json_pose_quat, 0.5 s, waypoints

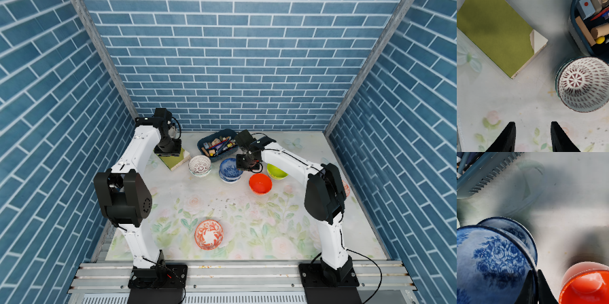R 416 -18 104, 29 16 -94, 2 -99 -16, 6. L 439 299 179, 29 0 -96, -1 -100 0, 38. Camera -55 63 796, 63 -1 -77, -1 -100 1
{"right": {"position": [0.416, -0.018, 0.104], "rotation": [0.079, -0.986, 0.003, -0.149], "gripper": 0.006}, "left": {"position": [0.439, 0.299, 0.179], "rotation": [0.001, 0.989, -0.007, 0.146], "gripper": 0.038}}

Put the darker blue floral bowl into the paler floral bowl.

{"right": {"position": [0.423, -0.011, 0.090], "rotation": [0.097, -0.982, 0.013, -0.162], "gripper": 0.000}, "left": {"position": [0.439, 0.299, 0.178], "rotation": [0.001, 0.989, -0.006, 0.145]}}
